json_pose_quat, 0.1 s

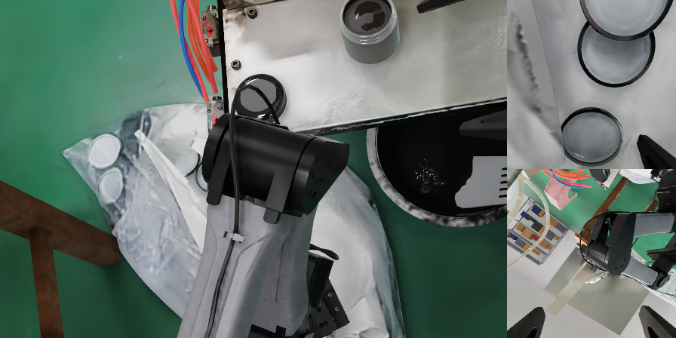R 223 -90 554, 25 88 -40, -80 -5 -60, 90. L 170 150 30, 24 5 -97, 16 -99 -1, 88. Camera 18 -5 1013, 36 15 -92, -24 -94 -25
{"right": {"position": [0.223, -0.090, 0.554], "rotation": [0.524, -0.706, 0.448, 0.159], "gripper": 0.090}, "left": {"position": [0.170, 0.150, 0.030], "rotation": [0.014, -0.989, -0.081, -0.121], "gripper": 0.088}}

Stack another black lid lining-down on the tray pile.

{"right": {"rotation": [0.525, -0.706, 0.447, 0.158]}, "left": {"position": [0.172, 0.152, 0.023], "rotation": [0.009, -0.989, -0.080, -0.126]}}
